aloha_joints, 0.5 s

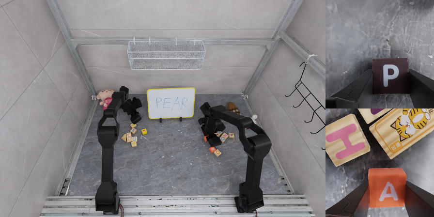R joints 16 118 82 -56 0 93, 352 -198 22, -3 -2 -100, -97 -24 4, 25. L joints 0 144 121 -57 24 61, 523 235 19, 16 -41 -90, -89 -45 4, 26. Camera -125 79 864, 64 -1 -76, -1 -100 1
[-0.001, 2.510, 2.118, -0.997, 0.420, 1.060, 0.30, 0.287, 2.059, 1.428, -0.979, 0.002, 1.624, 0.29]

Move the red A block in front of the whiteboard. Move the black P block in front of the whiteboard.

[-0.029, 2.335, 1.886, -0.870, 0.386, 0.898, 0.00, 0.313, 2.040, 1.490, -1.066, 0.004, 1.572, 0.00]
